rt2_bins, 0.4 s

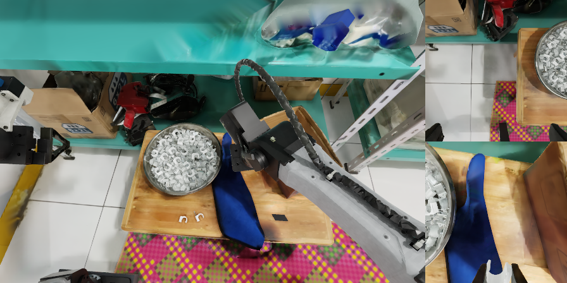R 341 -86 141, 37 3 -93, 16 -99 4, 23. L 280 349 294, 46 -1 -89, -1 -100 1, 93. Camera 97 -21 686, 46 5 -89, 6 -100 -3

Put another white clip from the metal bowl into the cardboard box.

0 140 91 134 126 120 144 223 128 128 128 128 128 128 0
